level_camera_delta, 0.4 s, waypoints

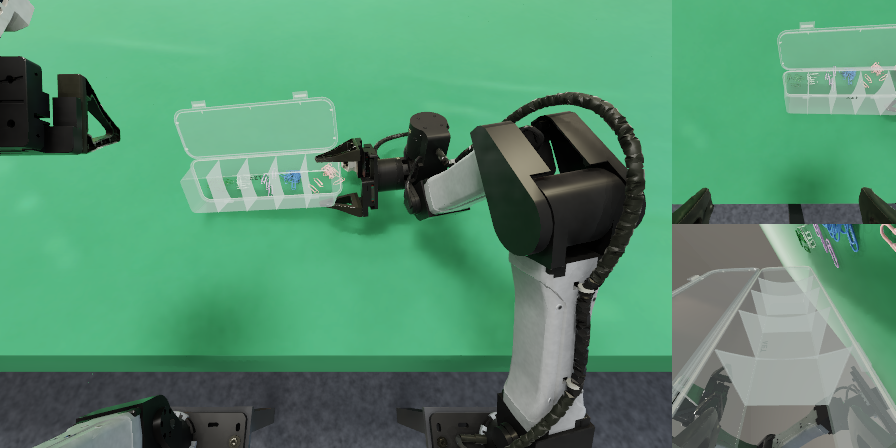R -17 475 332, -99 2 -12, 8 85 -51, 81. L -267 246 228, 1 87 49, 100 -2 1, 93. Camera 568, 1 89 46, 100 -1 0

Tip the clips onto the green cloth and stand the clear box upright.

R502499507504508499489 L500500500
